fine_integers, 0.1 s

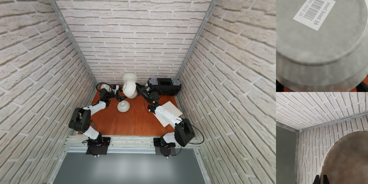R 359 -37 413, 66 66 36, -1 48 -88, 5. L 349 64 306, 14 -99 10, -99 -14 0, 93. Camera -112 -50 877, 64 0 -77, 1 -100 1
35897,-3692,41339,-10228,6557,-3715,496,34934,6357,30614,12331,-10725,13610,9340

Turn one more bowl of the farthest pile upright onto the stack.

36250,-2239,38750,-11209,6846,-3225,0,34939,6816,32613,11437,-11144,14827,9340
